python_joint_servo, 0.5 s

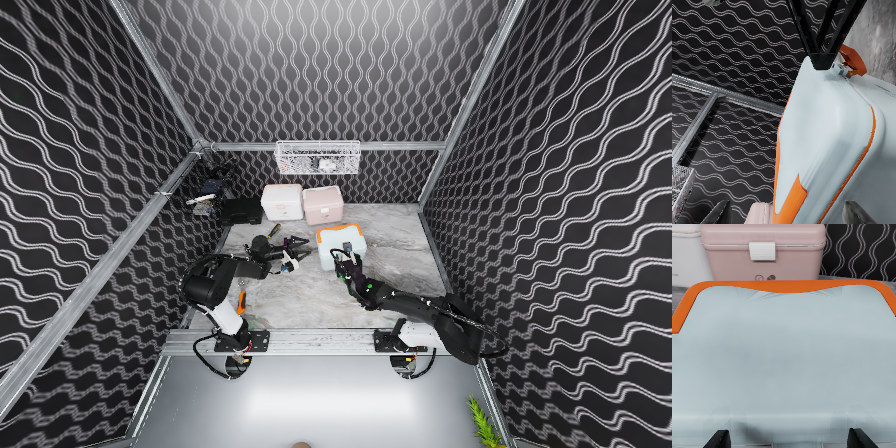R joints 53 71 32 12 39 17, 292 -93 164, 92 18 -36, 20 -98 1, 60. L joints -14 100 35 65 64 72, 324 69 173, 22 -98 -1, -32 -6 -95, 61. Camera -119 -57 879, 63 0 -78, 0 -100 0
right.servo_j([0.923, 1.235, 0.563, 0.201, 0.680, 0.295])
right.gripper.move(0.060)
left.servo_j([-0.245, 1.751, 0.602, 1.131, 1.110, 1.264])
left.gripper.move(0.061)

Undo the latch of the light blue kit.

right.servo_j([0.859, 1.253, 0.770, -0.208, 0.552, 0.391])
right.gripper.move(0.019)
left.gripper.move(0.059)
